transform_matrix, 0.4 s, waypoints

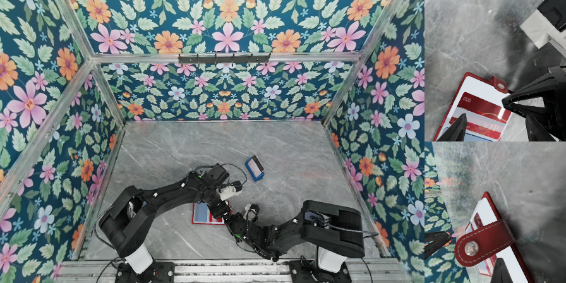R 188 12 21, 63 52 -58, -43 -39 -81, 0. L 216 28 67, 1 -39 -92, -91 -39 15, 67. Camera -114 65 907, 62 0 -78, -1 -100 -1
right matrix: 0.650 -0.427 0.628 0.188 -0.759 -0.395 0.518 0.012 0.027 -0.814 -0.581 0.021; gripper: 0.000
left matrix: 0.418 -0.908 0.015 0.216 -0.836 -0.391 -0.385 0.028 0.356 0.149 -0.923 0.067; gripper: 0.067

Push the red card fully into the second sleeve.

right matrix: 0.664 -0.448 0.599 0.180 -0.745 -0.463 0.479 0.001 0.062 -0.764 -0.642 0.004
left matrix: 0.957 -0.290 0.002 0.221 -0.287 -0.947 -0.143 0.047 0.044 0.136 -0.990 0.049; gripper: 0.066
